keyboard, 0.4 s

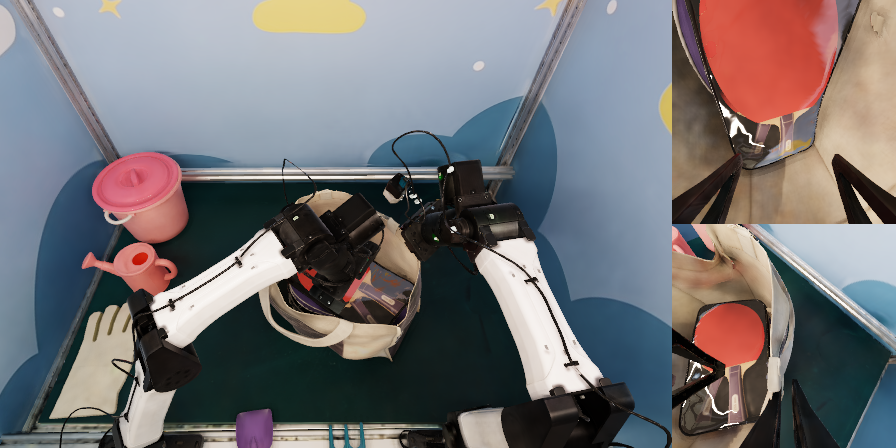R 143 583 459, -38 75 54, 72 -13 69, 12. L 42 635 380, 33 91 25, 54 -40 74, 95. Camera 879, 1 77 63, 100 -1 0

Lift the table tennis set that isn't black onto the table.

R> d3 r5 s6 x5 L> d1 f49 s11 k1 j3
